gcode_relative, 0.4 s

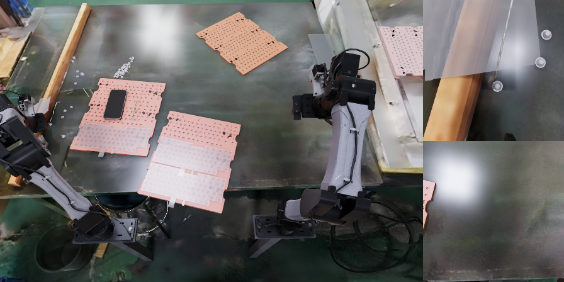R 273 -358 307, 47 -1 -88, -1 -100 0, 92. L 405 621 62, 52 13 -85, 24 -97 0, 15. Camera -194 -45 932, 51 -2 -86, -2 -100 1

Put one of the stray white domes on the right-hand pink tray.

T2 G91 G1 X0.3 Y-0.5 Z-0.1 A0.0 B0.0 C0.0 S14.2
